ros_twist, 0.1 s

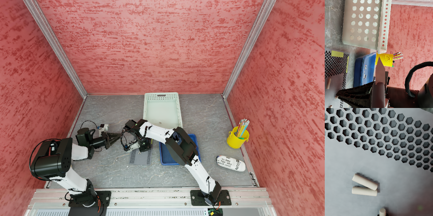R 266 46 16, 0 -1 -100, 95 30 0, 3. L 305 194 103, 42 -90 -14, 7 -12 99, 10. Camera -133 -58 888, 64 -1 -77, -1 -100 0

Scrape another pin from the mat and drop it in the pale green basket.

right_twist: {linear: {x: -0.002, y: -0.005, z: 0.105}, angular: {x: 0.15, y: -0.06, z: -0.27}}
right_gripper: {position: 0.000}
left_twist: {linear: {x: 0.000, y: 0.000, z: 0.000}, angular: {x: 0.00, y: 0.00, z: 0.00}}
left_gripper: {position: 0.000}
